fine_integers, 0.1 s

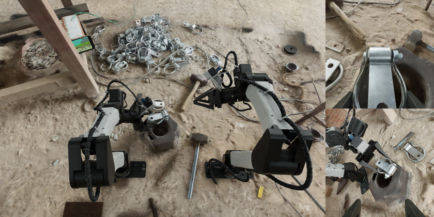R 218 -83 225, 8 91 -40, 68 -35 -64, 55. L 201 103 101, 20 -82 -53, -94 -31 12, 65. Camera -179 47 816, 52 1 -86, 1 -100 -1
21796,-8281,22492,-19075,-6976,-5663,5542,20150,10260,10110,18997,-12864,9425,6464

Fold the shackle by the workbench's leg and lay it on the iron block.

21557,-9009,23211,-18901,-7022,-5492,5616,20622,10442,10192,18841,-12899,9771,2357
